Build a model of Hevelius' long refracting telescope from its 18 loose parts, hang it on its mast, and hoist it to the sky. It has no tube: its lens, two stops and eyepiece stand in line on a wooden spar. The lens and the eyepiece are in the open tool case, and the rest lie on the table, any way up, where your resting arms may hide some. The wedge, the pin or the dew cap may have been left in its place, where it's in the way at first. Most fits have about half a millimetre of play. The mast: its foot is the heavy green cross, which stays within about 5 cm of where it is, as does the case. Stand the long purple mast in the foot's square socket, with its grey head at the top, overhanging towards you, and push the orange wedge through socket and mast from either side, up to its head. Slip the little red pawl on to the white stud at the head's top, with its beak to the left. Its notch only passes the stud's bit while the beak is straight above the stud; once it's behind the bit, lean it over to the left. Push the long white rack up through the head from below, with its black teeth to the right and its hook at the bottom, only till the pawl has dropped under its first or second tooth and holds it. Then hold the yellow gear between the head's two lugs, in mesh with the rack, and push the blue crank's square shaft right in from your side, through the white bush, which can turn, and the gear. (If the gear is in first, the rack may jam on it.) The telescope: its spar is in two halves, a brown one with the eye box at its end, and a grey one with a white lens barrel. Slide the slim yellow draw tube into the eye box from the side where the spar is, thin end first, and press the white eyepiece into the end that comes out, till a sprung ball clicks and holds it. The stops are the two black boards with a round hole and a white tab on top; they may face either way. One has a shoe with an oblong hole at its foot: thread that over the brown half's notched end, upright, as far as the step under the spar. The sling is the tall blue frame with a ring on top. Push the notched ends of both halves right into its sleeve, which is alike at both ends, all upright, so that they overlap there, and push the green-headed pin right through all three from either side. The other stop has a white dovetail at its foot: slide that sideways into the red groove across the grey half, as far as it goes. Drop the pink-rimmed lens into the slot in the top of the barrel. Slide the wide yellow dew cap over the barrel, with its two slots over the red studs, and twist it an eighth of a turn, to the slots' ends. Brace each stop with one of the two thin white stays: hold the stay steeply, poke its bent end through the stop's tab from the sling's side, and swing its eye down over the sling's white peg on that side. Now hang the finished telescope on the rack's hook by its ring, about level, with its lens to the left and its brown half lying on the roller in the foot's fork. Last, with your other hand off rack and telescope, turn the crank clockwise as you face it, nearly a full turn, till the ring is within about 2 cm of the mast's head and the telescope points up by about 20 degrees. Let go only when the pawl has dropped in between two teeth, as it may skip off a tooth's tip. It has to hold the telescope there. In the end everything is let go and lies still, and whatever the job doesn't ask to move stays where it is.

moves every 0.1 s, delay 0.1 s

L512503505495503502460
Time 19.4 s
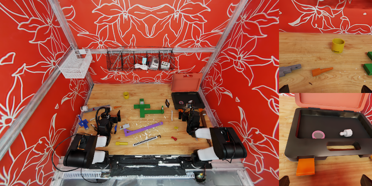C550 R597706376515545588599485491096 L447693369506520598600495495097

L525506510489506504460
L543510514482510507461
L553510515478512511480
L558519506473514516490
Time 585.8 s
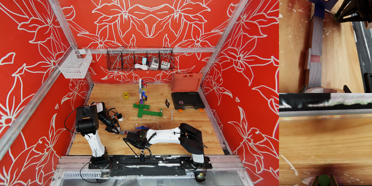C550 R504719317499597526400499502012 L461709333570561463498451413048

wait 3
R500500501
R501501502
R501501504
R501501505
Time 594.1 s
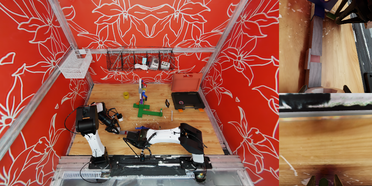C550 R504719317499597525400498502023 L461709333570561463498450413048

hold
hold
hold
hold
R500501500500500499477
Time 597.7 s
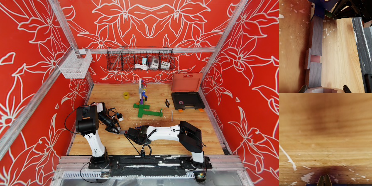C550 R505719322500597524400499502000 L462709334570561464499450413048

hold
R499500500500500500514 L501499500500501500514
R499500500500500500506 L501499500500501500513
L501499500500501500512
L503498501
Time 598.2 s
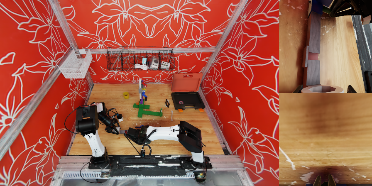C550 R505719322500596526400499502003 L461709333568563462497451413059

R500499497 L504497502
R500499497 L503497502
R500499497 L503497502500497498500
R499486493498501501500 L503498503500497498500
R499474488498502501500 L503498503
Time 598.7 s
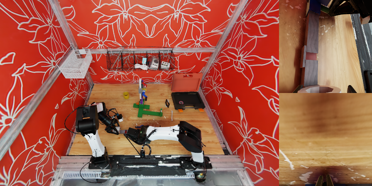C550 R505719323500596526400499502003 L461709333569562462497451413059

R503457485498512503500 L502499502
R509444483497523505500
R518442489496533507500 L494495504
R524445497496541508500 L488491507501498501500
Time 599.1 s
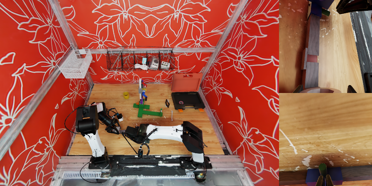C550 R503706321499596526402494518003 L462709333570561463497451413059

R531457504495545507500 L485486510501497502500
R534465511494547506500 L483484510502496502500
R536470515494548507500 L484480510502493503500
R536470517495548508500 L484476510503491505500
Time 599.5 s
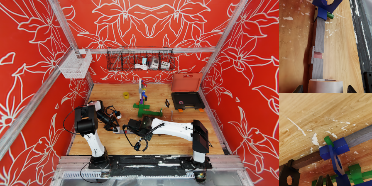C550 R511695327503597524419488558003 L458705337572562468503452412059

R536472517496546509500 L486474511505489505500
R535474518496544510500 L487474511505487505500
R537477521497544510500 L492483506502491504500
R538479524497545510500 L495491504501494502500
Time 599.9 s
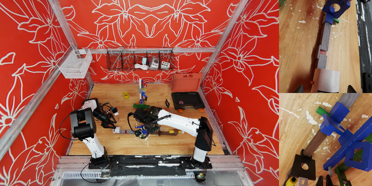C550 R522690337506598520454485587003 L454697340572567479515457411059

R539482526498545511500 L497496503500497501500
R539484527498544511500 L497498502
R540487527499542511500 L497498503
R540490528499541511500 L497498503
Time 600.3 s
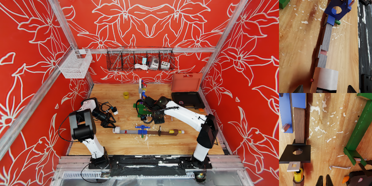C550 R535687349508598517499483599003 L454697340572567480516456412059

R542493531499542511500 L497498503
R544495534500543511500 L498498502
R545498536501542511500
R544501538501541511500
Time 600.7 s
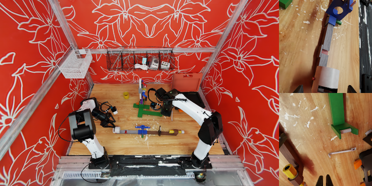C550 R553686362508599513543485589003 L454697341572567481517456412059

R542507540501540511500
R541511542501539510500
R540515542501538510500
R540515543502537510500
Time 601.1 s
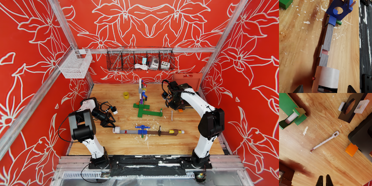C550 R570690375507599510576488563003 L454696341572567481517457412059

R540516544503536510500
R540517544503535509500
R539519544503534509500
R538520544503533509500
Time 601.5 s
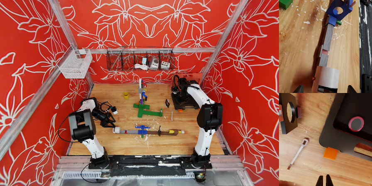C550 R586696389505599509595492531003 L454696341572567481517457412059

R532522541503529508500
R526523538503524507500
R515523530503518506500
R507523524503513505500
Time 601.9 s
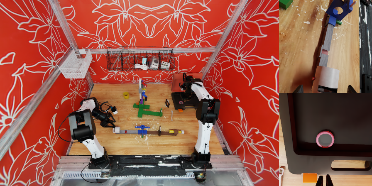C550 R598704402504600509600496505003 L454696341572567481517457412059

R500515515502508504500
R497506510502505504500
R497500507503503504500
R497498505503502503500
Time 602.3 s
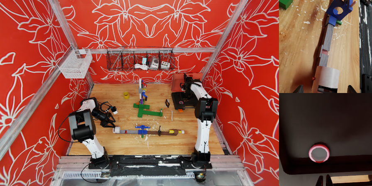C550 R599708404503600509600497500003 L454696341572567481517457412059

R497499504502502503500
R497499504502502503500
R498499503502502502500
R499499503
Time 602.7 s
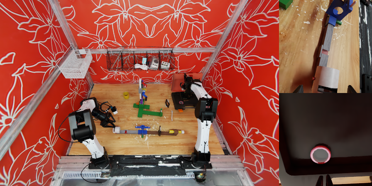C550 R598708405501599510600499498003 L454696341572567481517457412059

hold
hold
hold
hold
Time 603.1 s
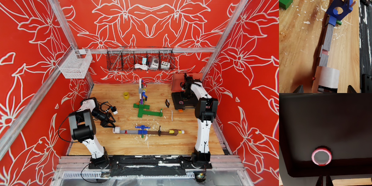C550 R598708406501599511600500497003 L454696341572567481517457412059

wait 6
R497504500499498500540
R494508501499497500540
R493513503499496500534
R493518504498496500514
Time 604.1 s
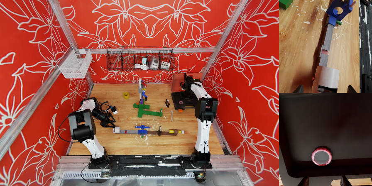C550 R598708406501599512600500497049 L454696341572567481517457412059

R494522504498496500507
R494525503497496500500
R494522502497496500500
R494520502498496500500
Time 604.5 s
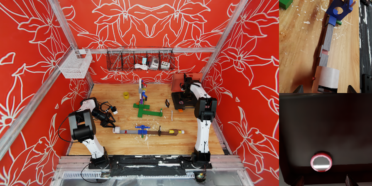C550 R598712407501599511600500498056 L454696341572567481517457412059

R494519501498497500500
R494519501498497500500
R494517501498497500500
R494518501498497500500
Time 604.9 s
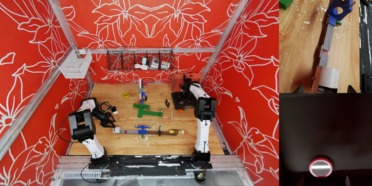C550 R598714407501599511600500498056 L454696341572567481517457412059

R494519500498497500500
R494519500498497500500
R494517500498497500500
R494514500498497500500
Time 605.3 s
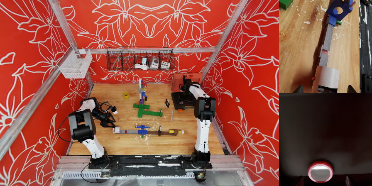C550 R598716407501599511600500498056 L454696341572567481517457412059

R494512500498497500500
R494511499498497500500
R494511499497497500500
R494511499497497500500
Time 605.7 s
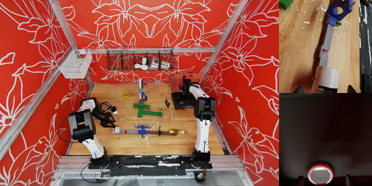C550 R598717408501599511600500499056 L454696341572567481517457412059

R494510499498497500500
R496504500
R498499501
R498499501
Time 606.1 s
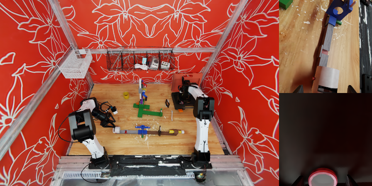C550 R597720407500600509600500501056 L454696341572567481517457412059

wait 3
R501498500
R503498499501500501500
R503498499
R504498499
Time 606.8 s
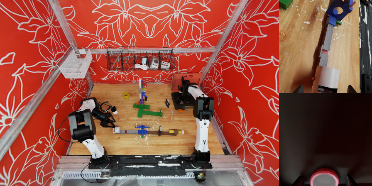C550 R597720407500600510600500502056 L454696341572567481517457412059

R505498499
R505498499
R505498499
R505498498
R504498498
R502498498
R502498498
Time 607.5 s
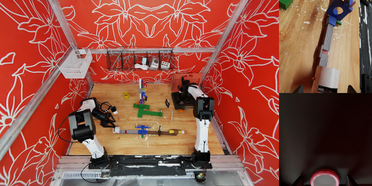C550 R596720407500599510600500502056 L454696341572567481517457412059

R502498498
R502498498
R502498499
R502498498
R502498498
R502498498
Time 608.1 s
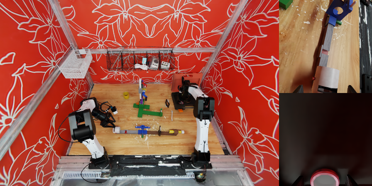C550 R597720407499599511600501502056 L454696341572567481517457412059

R501498499
R501498499
R501498499
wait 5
R500498501
R500498502
R500499502500500500460
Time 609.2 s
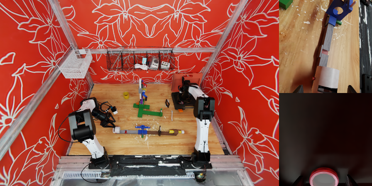C550 R597720407499600510600501502056 L454696341572567481517457412059

R500499502500500500460
R500499503501500500464
R499499504502500500464
R499499505502500500464
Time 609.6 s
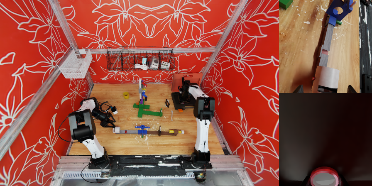C550 R597720406499600508600501502037 L454696341572567481517457412059

R499499505
R499499505
R499499504
R499500503
hold
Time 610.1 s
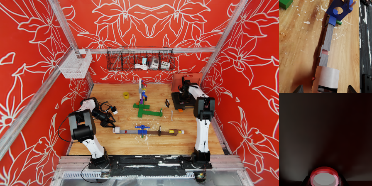C550 R597719407499600509600500502037 L454696341572567481517457412059

hold
hold
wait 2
R498488500
R496476501500498500490
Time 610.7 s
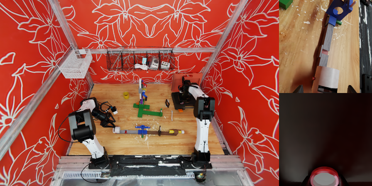C550 R597719407499599510600500502037 L454696341572567481517457412059

R488461500505491497490
R480455497508484495490
R462455489513474491490
R448456488518467489490
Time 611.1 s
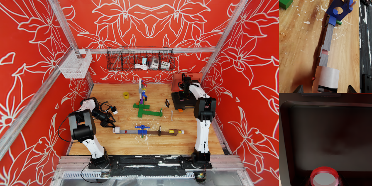C550 R592706408501598519599497512037 L454696341572567481517457412059

R440462485522465488490
R440465488525466489490
R444469485527469490490
R447469484527472491490
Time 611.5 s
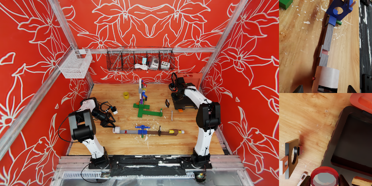C550 R571695399499592539588482545037 L454696341572567481517457412059

R448468479528474493490
R448467478528475494490
R449469472527477496490
R450469469527478497490
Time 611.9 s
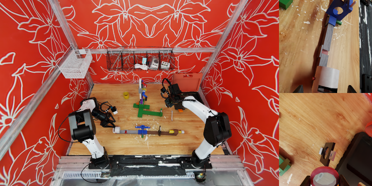C550 R554686387489581558571465562037 L454696341572567481517457412059

R453472465526480499490
R455473462526481500490
R457473460525482502490
R458474459525483503490
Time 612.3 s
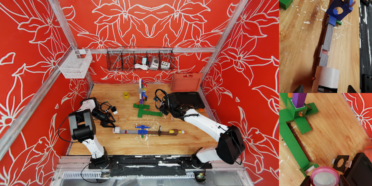C550 R538679370473566570554451568037 L454696341572567481517457412059

R459475456525484504490
R461477454524486505490
R465479458522488507490
R469481463520490508490
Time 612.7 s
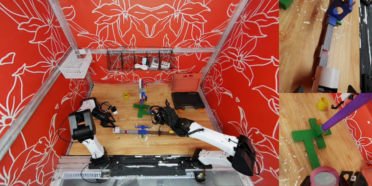C550 R524674352454550574541439567037 L454696341572567481517457412059

R476483474517494508490
R479485479514496507490
R488488491510500506490
R495490499507502505490
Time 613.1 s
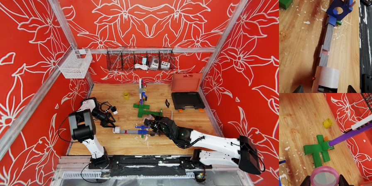C550 R516671342445538574538433563037 L454696341572567481517457412059

R500494504505503504490
R502498503504502502490
R501500502503502501490
R501501502
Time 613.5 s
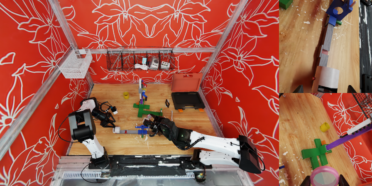C550 R516669343445535576541432561037 L454696341572567481517457412059

hold
hold
hold
R499502499
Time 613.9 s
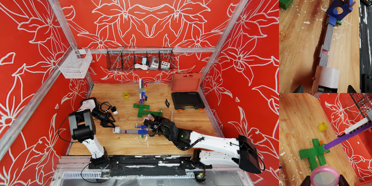C550 R516669343446533578542431559037 L454696341572567481517457412060

R499502499
R500503500
R500503500
R500503500
R500502500 L510492499501499503460
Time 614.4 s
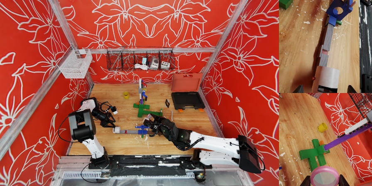C550 R516669343446533578542431559037 L454696341572567481517457412060

L520484498501497507460
L534472498503493510478
L544466497504489511500
L548464498503484509500
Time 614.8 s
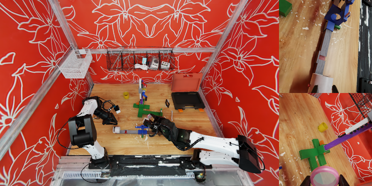C550 R516669343446533577542431559037 L462687340566574486522464409019

L549464501503480506500
L549464504502478500500
L549463508502477497500
L549460512503477492500
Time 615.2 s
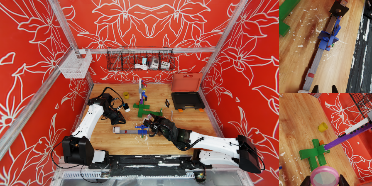C550 R516669343446533577542431559037 L479675335564577498535469411019

L550457515503478488500
L547458518503481485500
L546460519503483483500
L536470520503487486500
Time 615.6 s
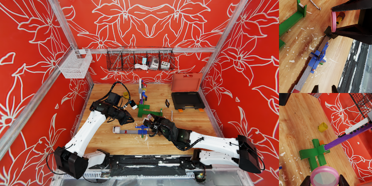C550 R516669343446533577542431559037 L492664334570571507544464418019

L527478519504490489500
L520484519505492491500
L517487517505494493500
L517489514506496494500
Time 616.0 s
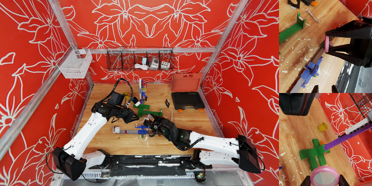C550 R516669343446533577542431559037 L498660336575566511547460422019

L516491513506497494500
L514492512506498495500
L511494512506498496500
L509496511506498497500
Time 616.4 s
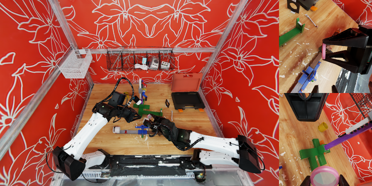C550 R516669343446533577542431559037 L500659336576564512547458422019

L508497511506498497500
L507497511506499497500
L507497511506499497500
L506496510505499498500
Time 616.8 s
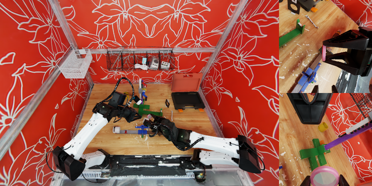C550 R516669343446533577542431559037 L501659337576563513548459422019

L505496508505499498500
L504497506503500498500
L502498504
L501499502
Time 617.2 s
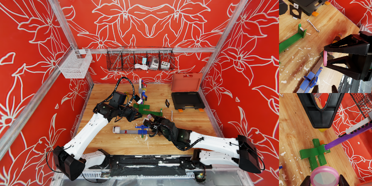C550 R516669343446533577542431559037 L502658339577561516547461421019

hold
hold
hold
L506505501500500500500
L511509502
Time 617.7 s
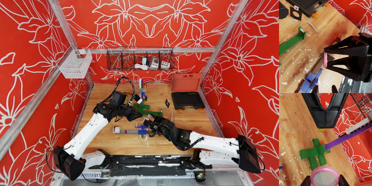C550 R516669343446533577542431559037 L502658339578561517547462421019

L517513504
L519514506501498500500
L515509507
L512506507502497500500
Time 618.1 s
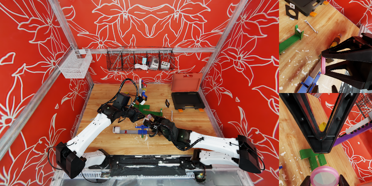C550 R516669343446533577542431559037 L508663339578561515546461420019

L511504508502497500500
L510506507
L509508506
L508508505
